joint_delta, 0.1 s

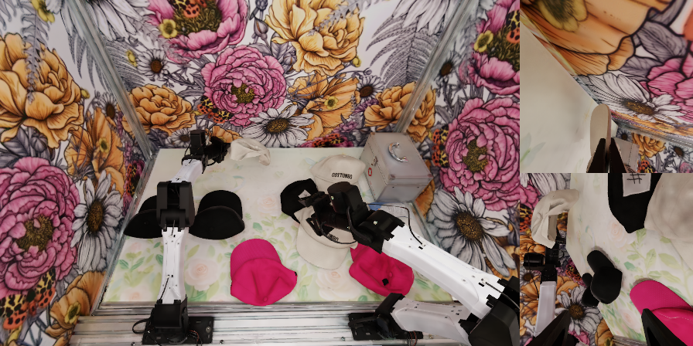R joints 37 67 53 -25 -3 92, 281 -84 202, 60 50 -63, -53 -34 -78, 69. L joints -1 150 125 -1 35 -75, 684 189 106, 72 -59 -36, 28 -22 93, 4. Camera -133 58 866, 65 0 -76, -2 -100 -1

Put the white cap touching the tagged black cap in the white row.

R552544557353570455501 L504515474522494497496
